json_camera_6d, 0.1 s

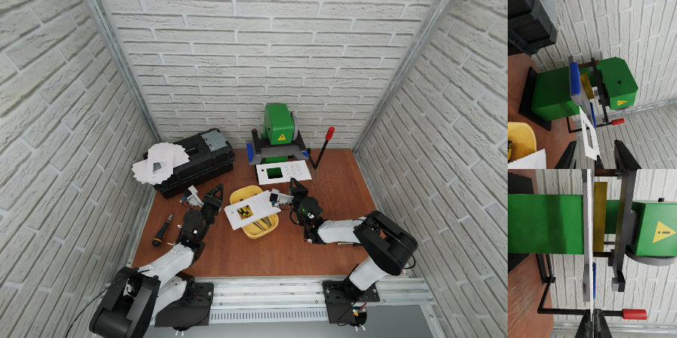R 165 49 869, -13 -76 63, 0 -64 -77, 2. L -129 76 791, 34 -76 55, 21 -50 -84, 30. Camera 900, 3 -62 -79
{"right": {"position": [0.165, 0.049, 0.869], "rotation": [-0.992, 0.100, -0.083, 0.000, -0.637, -0.771], "gripper": 0.002}, "left": {"position": [-0.129, 0.076, 0.791], "rotation": [-0.915, -0.403, 0.011, 0.213, -0.505, -0.837], "gripper": 0.030}}

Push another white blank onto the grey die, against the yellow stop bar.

{"right": {"position": [0.163, 0.042, 0.864], "rotation": [-0.990, 0.092, -0.107, 0.028, -0.616, -0.787], "gripper": 0.000}, "left": {"position": [-0.219, 0.076, 0.826], "rotation": [-0.927, -0.201, -0.317, 0.373, -0.584, -0.721], "gripper": 0.030}}
